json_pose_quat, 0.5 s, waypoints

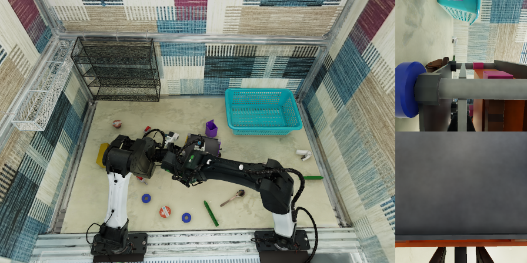R 255 12 127, 54 -15 -83, -26 -97 0, 31. L 347 47 76, 7 -100 -2, 2 -2 100, 6. Camera -168 33 982, 57 -3 -82, -2 -100 1
{"right": {"position": [0.255, 0.012, 0.127], "rotation": [0.039, 0.948, -0.125, 0.291], "gripper": 0.031}, "left": {"position": [0.347, 0.047, 0.076], "rotation": [0.699, 0.714, 0.031, 0.016], "gripper": 0.006}}

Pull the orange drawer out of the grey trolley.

{"right": {"position": [0.254, 0.012, 0.121], "rotation": [0.039, 0.949, -0.118, 0.290], "gripper": 0.030}, "left": {"position": [0.346, 0.047, 0.074], "rotation": [0.699, 0.715, 0.034, 0.013], "gripper": 0.000}}
